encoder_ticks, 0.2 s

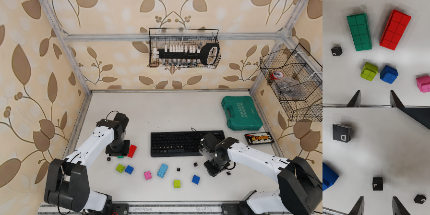R joints 34 81 44 -54 0 6, 171 -189 47, -2 0 -100, 48 -88 -1, 36. L joints -13 83 59 -66 -1 -14, 231 256 105, 0 2 -100, 1 -100 -2, 36. Camera -123 52 905, 63 1 -78, 0 -100 -1
2440,2971,2551,1433,2052,2113,36,1898,2990,2722,1294,2032,1886,36

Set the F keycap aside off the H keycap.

2440,2971,2551,1433,2052,2113,36,1920,2964,2694,1289,2047,1919,36
